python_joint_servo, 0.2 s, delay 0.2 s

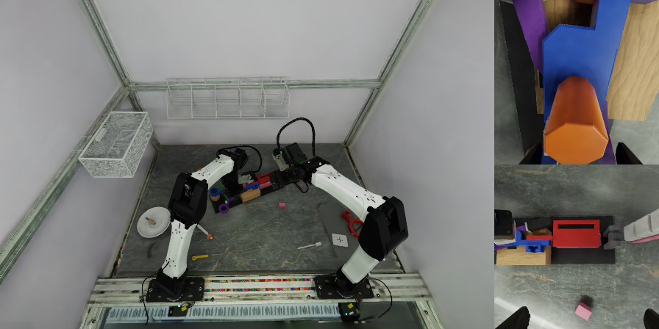R joints 30 98 83 -44 4 5, 384 -103 177, 48 19 -86, 39 -92 1, 92. L joints -27 128 106 -68 -1 35, 383 111 57, 0 1 -100, -88 -47 -1, 60. Camera -114 58 871, 64 -2 -77, -2 -100 1
right.servo_j([0.524, 1.709, 1.456, -0.775, 0.070, 0.093])
right.gripper.move(0.092)
left.servo_j([-0.477, 2.228, 1.851, -1.186, -0.022, 0.612])
left.gripper.move(0.060)

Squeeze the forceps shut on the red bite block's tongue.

right.gripper.move(0.093)
left.servo_j([-0.454, 2.232, 1.879, -1.201, -0.018, 0.697])
left.gripper.move(0.048)
